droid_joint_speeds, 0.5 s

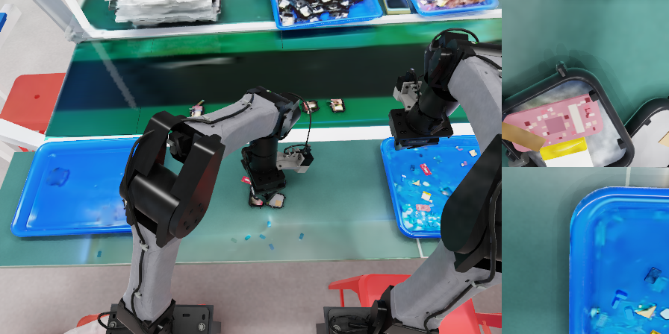R joints -12 106 88 -68 1 -16, 352 -290 114, 6 -1 -100, 6 -100 2, 22. L joints -33 124 91 -68 6 38, 292 11 19, -22 3 -98, -92 -34 19, 56. Camera -3 0 702, 46 5 -89, 2 -100 -5

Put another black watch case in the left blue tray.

[0.00, 0.00, 0.00, 0.00, 0.00, 0.00, 0.76, 0.00, 0.00, 0.00, 0.00, 0.00, 0.00, 0.62]
